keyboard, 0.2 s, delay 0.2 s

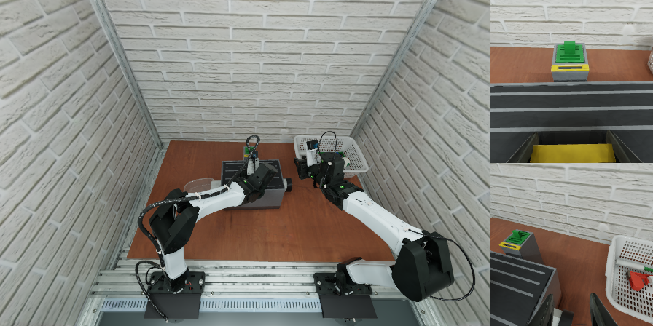R 237 601 539, -31 34 89, 95 0 33, 36. L 43 672 532, -3 49 87, 100 0 3, 64. Camera 865, 1 76 65, 100 -2 0

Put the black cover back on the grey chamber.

L> x14
